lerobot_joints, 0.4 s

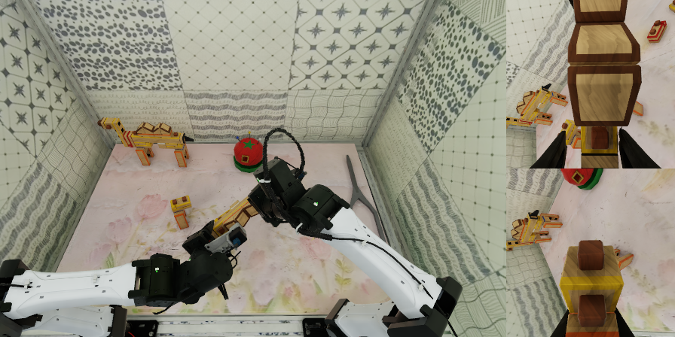R joints 45 73 82 -55 8 83, 265 -79 281, 56 38 -73, -45 -60 -66, 31. L joints -80 74 59 -31 -59 6, 198 25 239, 90 -21 -39, -44 -60 -67, 49. Camera -107 -68 869, 63 0 -77, -1 -100 0
{"right_j1.pos": 45.3, "right_j2.pos": 73.4, "right_j3.pos": 82.5, "right_j4.pos": -55.3, "right_j5.pos": 7.7, "right_j6.pos": 83.2, "right_grip.pos": 34, "left_j1.pos": -80.1, "left_j2.pos": 73.7, "left_j3.pos": 58.9, "left_j4.pos": -31.1, "left_j5.pos": -58.8, "left_j6.pos": 6.0, "left_grip.pos": 54}

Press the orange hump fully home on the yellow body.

{"right_j1.pos": 45.3, "right_j2.pos": 73.4, "right_j3.pos": 82.5, "right_j4.pos": -55.3, "right_j5.pos": 7.5, "right_j6.pos": 83.2, "right_grip.pos": 0, "left_j1.pos": -77.2, "left_j2.pos": 74.8, "left_j3.pos": 57.4, "left_j4.pos": -25.1, "left_j5.pos": -55.8, "left_j6.pos": 9.7, "left_grip.pos": 54}
